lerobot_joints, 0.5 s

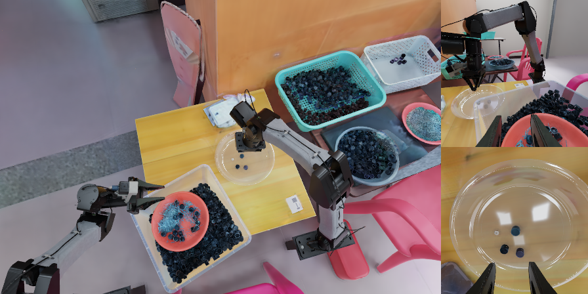R joints 25 118 101 -65 -2 35, 385 -216 66, 10 9 -99, -17 -98 -11, 37. L joints -25 97 44 59 75 -5, 263 100 198, -17 -99 2, -99 17 1, 32. Camera 51 -28 966, 37 -10 -92, -26 -96 0
{"right_j1.pos": 24.7, "right_j2.pos": 118.2, "right_j3.pos": 100.6, "right_j4.pos": -65.0, "right_j5.pos": -2.5, "right_j6.pos": 34.6, "right_grip.pos": 40, "left_j1.pos": -24.8, "left_j2.pos": 97.3, "left_j3.pos": 43.7, "left_j4.pos": 58.8, "left_j5.pos": 75.0, "left_j6.pos": -5.1, "left_grip.pos": 35}

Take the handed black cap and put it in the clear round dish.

{"right_j1.pos": 24.7, "right_j2.pos": 118.0, "right_j3.pos": 100.5, "right_j4.pos": -65.2, "right_j5.pos": -2.3, "right_j6.pos": 34.6, "right_grip.pos": 41, "left_j1.pos": -24.8, "left_j2.pos": 97.3, "left_j3.pos": 43.7, "left_j4.pos": 58.8, "left_j5.pos": 75.0, "left_j6.pos": -5.1, "left_grip.pos": 35}
